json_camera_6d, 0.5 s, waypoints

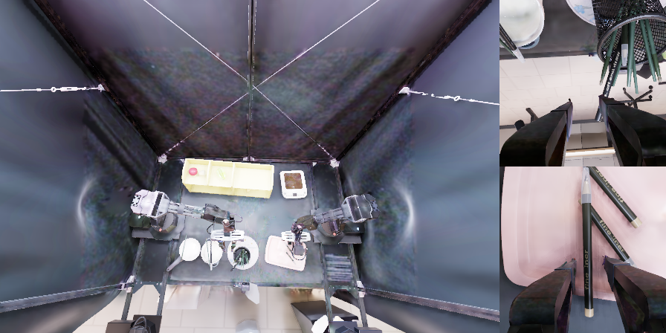R 247 449 1155, -3 76 65, -100 -4 0, 22. L -104 406 984, -1 84 54, 100 0 1, 22. Camera 1248, 2 -44 -90
{"right": {"position": [0.247, 0.449, 1.155], "rotation": [-0.024, 0.648, -0.761, -0.999, -0.042, -0.004], "gripper": 0.022}, "left": {"position": [-0.104, 0.406, 0.984], "rotation": [-0.004, -0.540, 0.841, 1.000, 0.005, 0.007], "gripper": 0.022}}

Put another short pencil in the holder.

{"right": {"position": [0.249, 0.449, 1.154], "rotation": [-0.027, 0.647, -0.762, -0.999, -0.038, 0.003], "gripper": 0.000}, "left": {"position": [-0.174, 0.416, 1.012], "rotation": [0.025, -0.746, 0.666, 1.000, 0.030, -0.003], "gripper": 0.014}}
